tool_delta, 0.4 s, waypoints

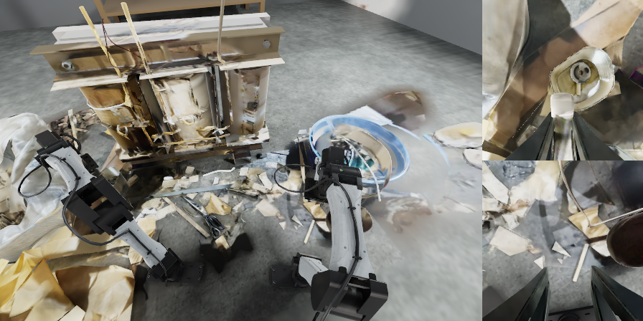R 257 621 346, 7 94 33, 98 0 -21, 40. L -617 627 446, -37 88 31, 68 2 74, 17. Camera 829, -1 78 63, 100 1 0

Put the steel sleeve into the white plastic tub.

R456511546492492521499 L537544547485496528483
